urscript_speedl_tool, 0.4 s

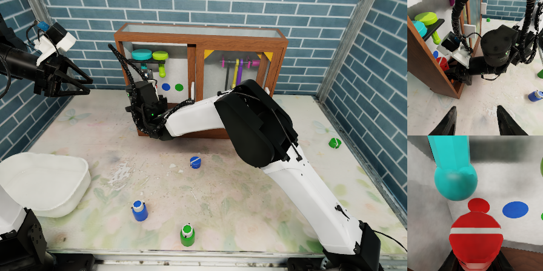R -163 392 600, -17 23 96, 98 2 17, 34. L -284 266 463, 85 49 20, 23 -1 -97, 50. Camera 522, 2 68 74, 100 -3 0

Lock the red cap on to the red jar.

speedl(in_tool([-0.014, 0.002, 0.002, -0.01, -0.03, -0.02]), a=5) # right
rq_move(255) # right
speedl(in_tool([0.000, 0.000, 0.000, 0.00, 0.00, 0.00]), a=5) # left
rq_move(119) # left
